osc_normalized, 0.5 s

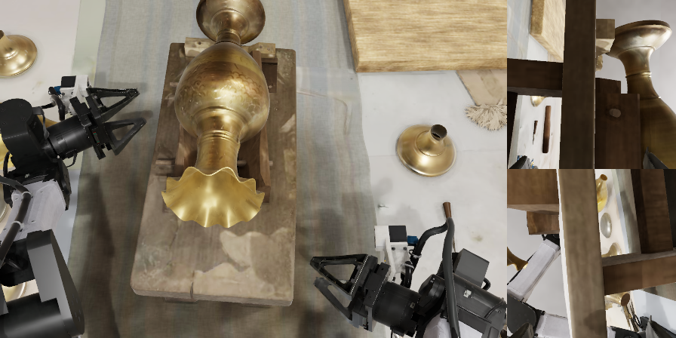R 201 -121 252, 48 84 -26, -15 -21 -97, 69. L 490 172 240, 51 -86 -3, 7 1 100, 70. Camera 4 -3 970, 45 -3 -89, -1 -100 3

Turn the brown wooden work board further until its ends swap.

[0.006, -0.026, 0.009, -0.023, 0.001, -0.038, -0.52, 0.004, 0.013, 0.007, 0.000, 0.000, 0.000, -0.52]
